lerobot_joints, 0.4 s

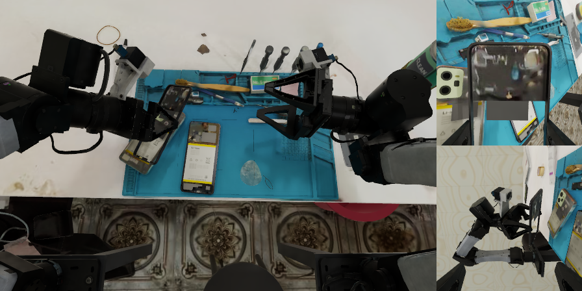R joints 9 101 26 72 -71 89, 295 -102 167, 18 98 -1, -2 0 -100, 94. L joints -23 90 51 -24 31 -11, 290 95 99, 17 -63 -76, -39 -75 54, 74. Camera 93 -18 587, 29 0 -96, -1 -100 0
{"right_j1.pos": 8.9, "right_j2.pos": 100.7, "right_j3.pos": 26.4, "right_j4.pos": 72.2, "right_j5.pos": -70.7, "right_j6.pos": 89.2, "right_grip.pos": 99, "left_j1.pos": -22.6, "left_j2.pos": 89.6, "left_j3.pos": 51.3, "left_j4.pos": -23.9, "left_j5.pos": 31.1, "left_j6.pos": -11.3, "left_grip.pos": 79}

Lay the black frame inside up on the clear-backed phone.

{"right_j1.pos": 8.9, "right_j2.pos": 100.7, "right_j3.pos": 26.4, "right_j4.pos": 72.0, "right_j5.pos": -70.7, "right_j6.pos": 89.2, "right_grip.pos": 100, "left_j1.pos": -28.7, "left_j2.pos": 94.9, "left_j3.pos": 54.4, "left_j4.pos": -28.7, "left_j5.pos": 9.4, "left_j6.pos": -3.0, "left_grip.pos": 66}
